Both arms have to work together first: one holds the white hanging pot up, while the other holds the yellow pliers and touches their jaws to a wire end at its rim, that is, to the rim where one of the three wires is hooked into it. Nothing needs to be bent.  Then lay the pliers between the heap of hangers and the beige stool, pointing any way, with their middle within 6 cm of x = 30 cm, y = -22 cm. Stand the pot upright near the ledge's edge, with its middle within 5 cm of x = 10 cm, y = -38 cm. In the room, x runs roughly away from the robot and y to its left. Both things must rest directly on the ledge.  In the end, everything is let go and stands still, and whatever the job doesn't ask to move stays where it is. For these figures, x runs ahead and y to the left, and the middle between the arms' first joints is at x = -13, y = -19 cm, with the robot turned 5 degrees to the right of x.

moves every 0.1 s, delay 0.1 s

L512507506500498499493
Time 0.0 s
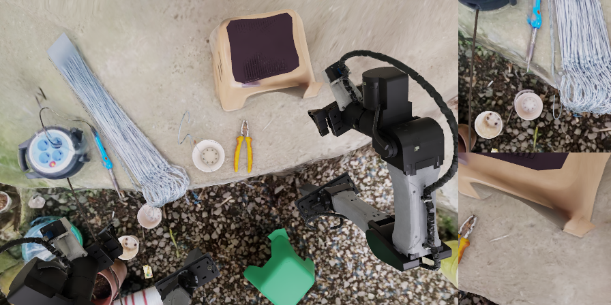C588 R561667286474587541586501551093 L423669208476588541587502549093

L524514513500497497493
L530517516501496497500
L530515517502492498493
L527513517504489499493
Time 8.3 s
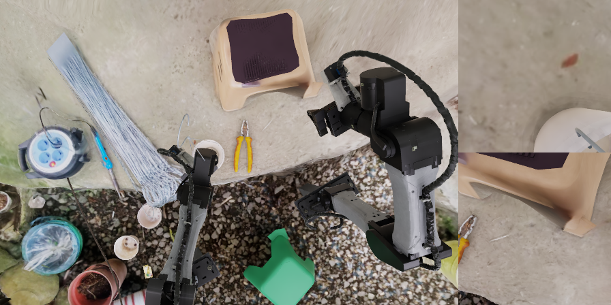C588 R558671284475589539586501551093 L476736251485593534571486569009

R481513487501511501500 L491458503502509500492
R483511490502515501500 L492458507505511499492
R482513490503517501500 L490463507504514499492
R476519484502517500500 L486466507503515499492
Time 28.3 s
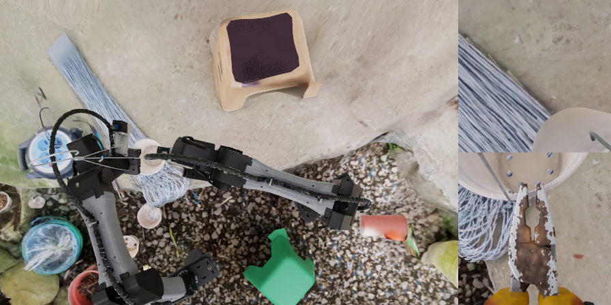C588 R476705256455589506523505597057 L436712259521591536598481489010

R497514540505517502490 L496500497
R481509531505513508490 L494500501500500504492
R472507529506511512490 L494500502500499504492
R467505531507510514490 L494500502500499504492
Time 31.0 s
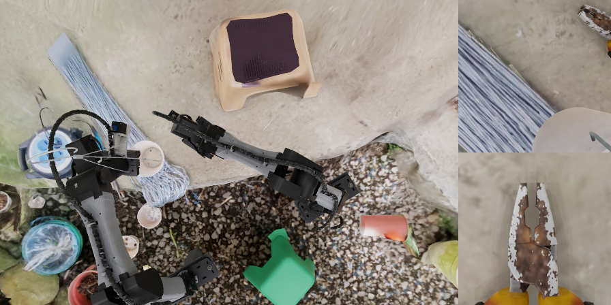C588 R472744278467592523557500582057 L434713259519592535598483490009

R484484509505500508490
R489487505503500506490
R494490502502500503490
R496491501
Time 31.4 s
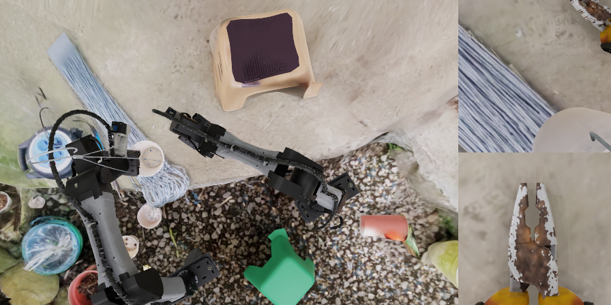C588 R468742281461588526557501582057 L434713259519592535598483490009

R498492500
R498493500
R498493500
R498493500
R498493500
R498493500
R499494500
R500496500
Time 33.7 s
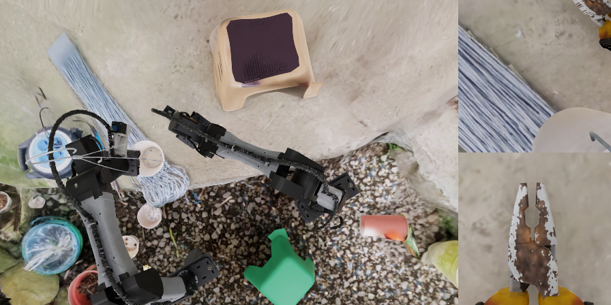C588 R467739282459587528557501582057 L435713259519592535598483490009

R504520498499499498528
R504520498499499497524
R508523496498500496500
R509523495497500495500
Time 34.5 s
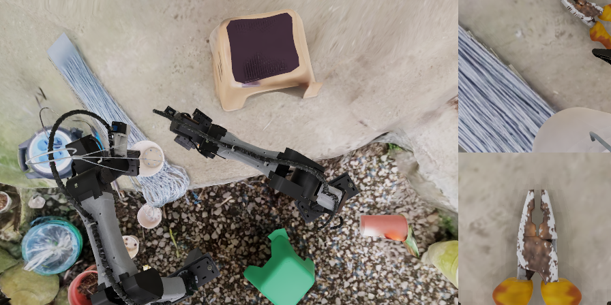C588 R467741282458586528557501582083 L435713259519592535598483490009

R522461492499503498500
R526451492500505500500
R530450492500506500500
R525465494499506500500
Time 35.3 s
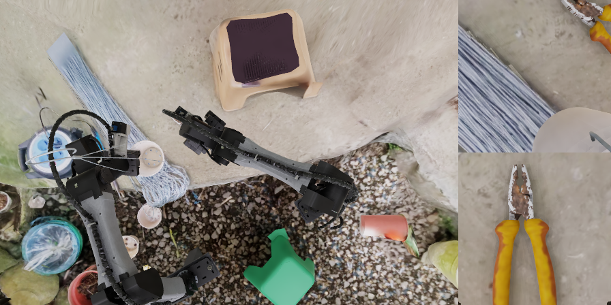C588 R480722277462587530563501578083 L435713259519592535598483490009

R529467497500507499500 L515500500
R533469498499508499500 L530500501
R540468497499509498500 L541501501500498500492
R532473498499508499500 L532505501
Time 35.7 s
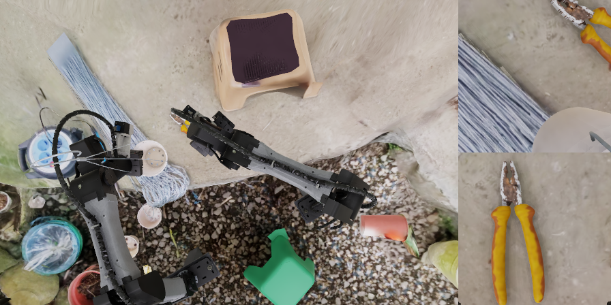C588 R487712276463587532567501574083 L442710259521591536598482489009

R533473498499507499500 L528508502498496501492
R536475498499507498500 L526510503498495502492
R543473499498508497500 L532511502498495502492
R547469500499508498500 L539509502498495502492
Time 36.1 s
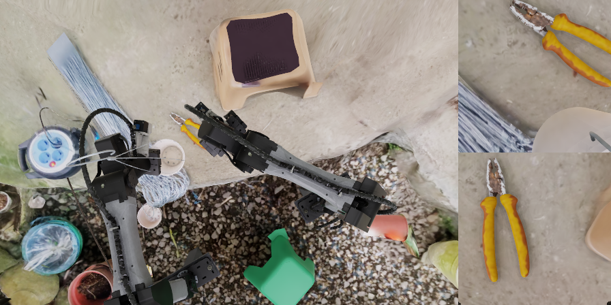C588 R495704276464587535571501570083 L454710260521591536598481489009

R548469501499507498500 L540508503499495503492
R548472501499506498500 L537508504499494503492
R536483499498504497500 L520509503499494503492
R536486498498503497500 L519510503499493503492
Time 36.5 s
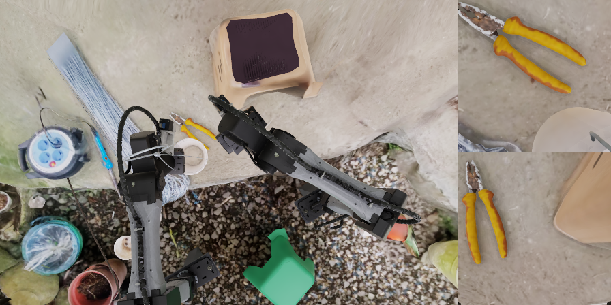C588 R506695278466586538576502565083 L468710260521591535598481489009

R538486499498502497500 L522510503499493503492
R545481501498503498500 L530511503499493503492
R535483498 L525509502500495503492
R534483496 L524511503500495503492
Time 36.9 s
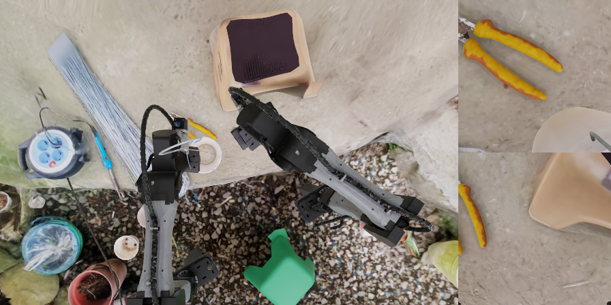C588 R517690280469586540579501561083 L478711261520591535598481492009

R535484497498500499500 L524513503500494503492
R542481499497501499500 L529514505500494503492
R533482498 L522514504500495503492
R531480496498500500500 L523518504499495503492
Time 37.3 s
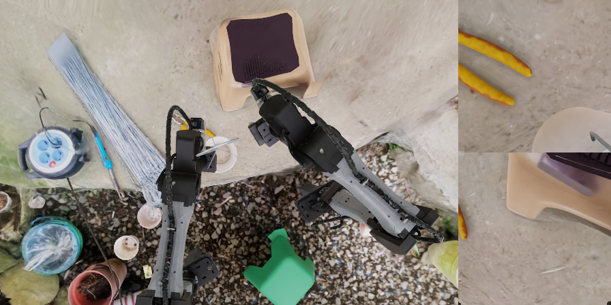C588 R528686283471587540582500558083 L489711261520591536598481493009

R531477496499499500500 L524522506499494504492
R538474498499500500500 L528526507499494504492
R530477497 L521526507499495504492
R529477495499499501500 L523529508498495504492
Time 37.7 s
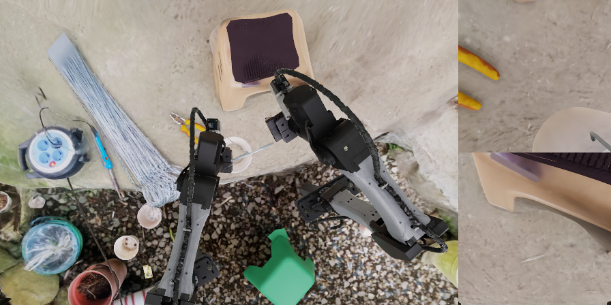C588 R538681285474587541584500555083 L500711261520591537598481494009

R531479495498499501500 L524529509499495504492
R538476497498500501500 L529531511499494504492
R529479495 L523526511500495504492
R527478492499498501500 L523524512501495503492
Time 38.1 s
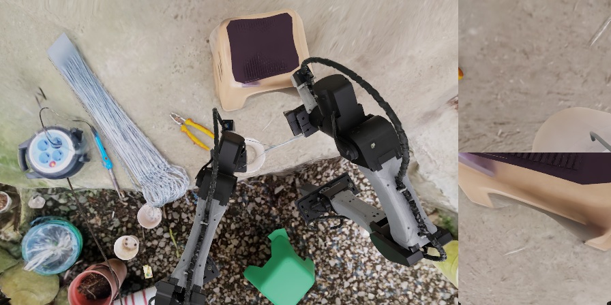C588 R550675288476587543587500550083 L512718260519592534598481495009

R528479492499498501500 L520524513502495504492
R531478494 L521526514502495504492
R526481494499498501500 L519527512501495504492
R512489491498496501500 L514529510501496504492
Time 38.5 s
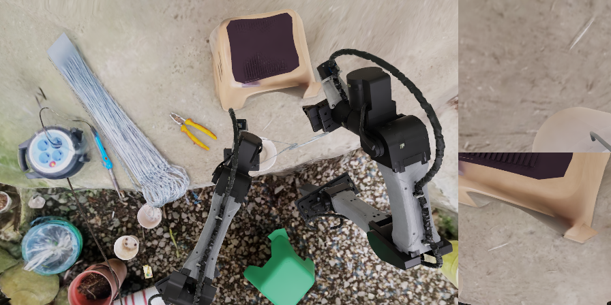C588 R560669289477587544588499548083 L520721261519592535598481497009

R502495490497496502500 L506529511502496504492
R498499491497496502500 L502529511502496504492
R498498493498497502500 L499529510501496504492
R498498494498498502500 L498531507500497505492
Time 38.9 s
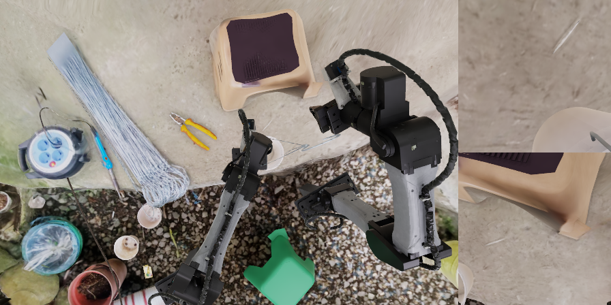C588 R561668288476587543587500550083 L523724263519591537598480498009

R498497494498498502500 L496532505499497505492
R499497495 L497532503499498505492
R499497497 L497533502499498505492
L497534501499498506492
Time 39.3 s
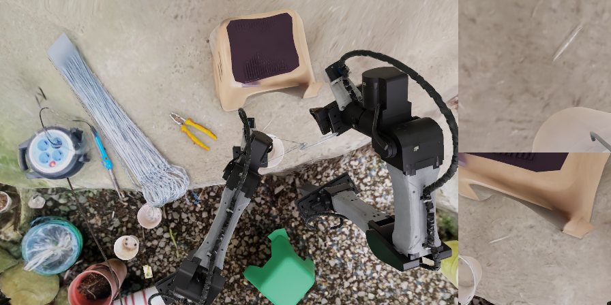C588 R561667287474587542586501551083 L524726264519591537598480498009

L496532500499498506492
L495528500499498506492
L494526501499498505492
L493524501499498505492
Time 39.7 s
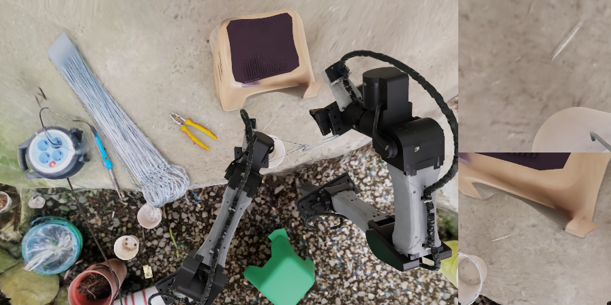C588 R561667286473587541586502551083 L525728264519591538598480498009

L493525501498498505492
L492525500498498506492
L493522500498498505492
L495514499499498504492
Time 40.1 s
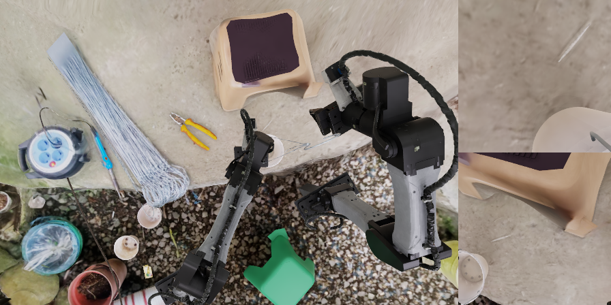C588 R561667286473587541586502551083 L524732264517591537598482499009

L498504501
L500498502
L501498501
L501498500
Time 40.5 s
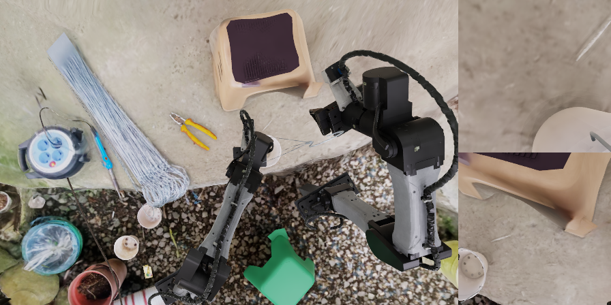C588 R561667286473587541586502551083 L523734264513592537599485501009

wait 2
L501501500
L501503500
L500503500500501499533
L500503500500501499533
L500503499499501500523
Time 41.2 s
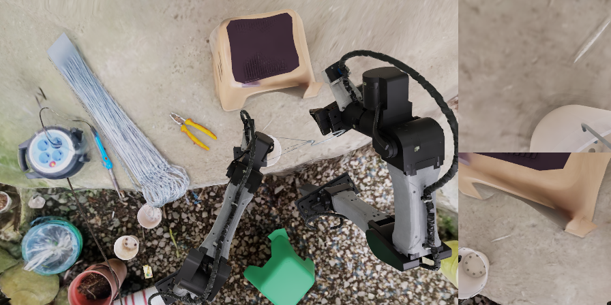C588 R561667286473587541586502551083 L523734264514592538599485500029

L500504498
L499504497
L499504498
L496487491
L494470483
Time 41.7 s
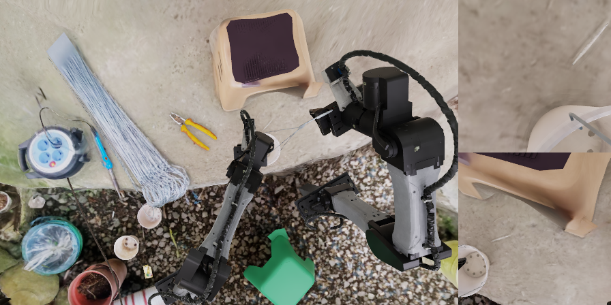C588 R561667286473587541586502551083 L523734264514592538599485500041

L491454476
L489437474
L482435467
L475444460
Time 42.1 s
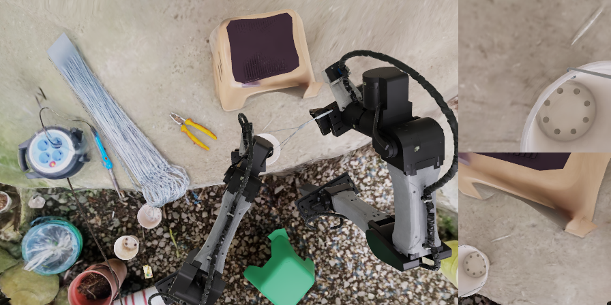C588 R561667286473587541586502551083 L520721258514592537599485500041

L469455453
L467461451
L475473467
L484483481
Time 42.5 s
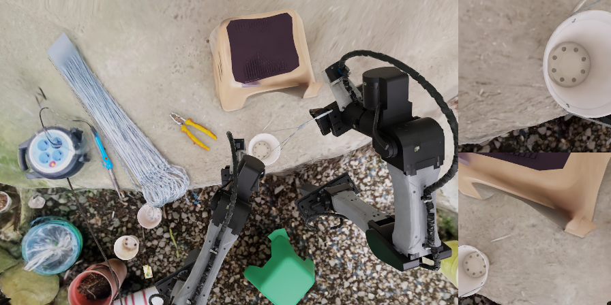C588 R561667286474587541586502551083 L512709245514592537599485500041

L493493491
L495498493
L496497495
L496496496
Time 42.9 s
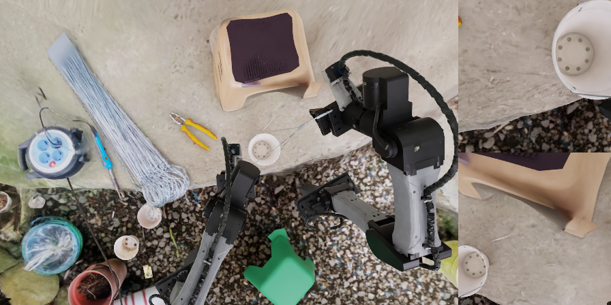C588 R561667286474587541586502551083 L511708244514592536599485500041

L497496497
L498495498
L499495499
L500496500
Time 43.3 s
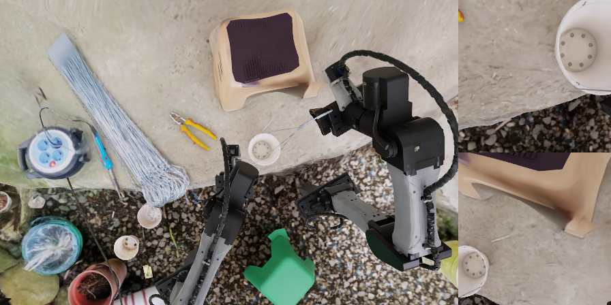C588 R561667286474587541586502551083 L511708243514592536599485499041

L500498500
hold
hold
hold
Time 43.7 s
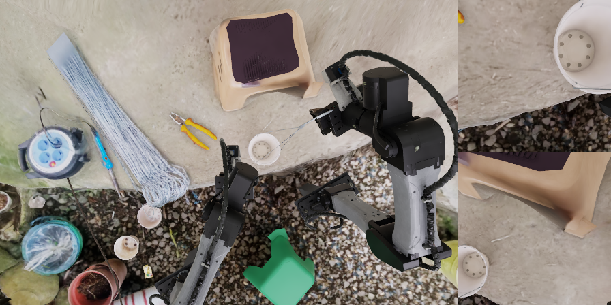C588 R561667286474587541586502551083 L511707243514592536599485499041

hold
hold
hold
hold
